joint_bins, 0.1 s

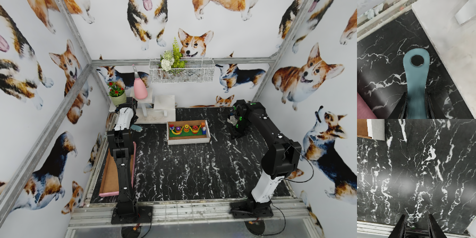R joints 5 104 100 -85 -1 -6, 338 -269 175, 1 2 -100, 20 -98 -2, 28. L joints 5 141 130 -62 -19 -50, 536 402 81, 24 35 -90, 84 -54 2, 24. Camera -121 78 895, 65 -3 -76, -4 -100 0

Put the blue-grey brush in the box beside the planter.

128 129 129 128 128 129 76 125 116 112 139 131 142 0
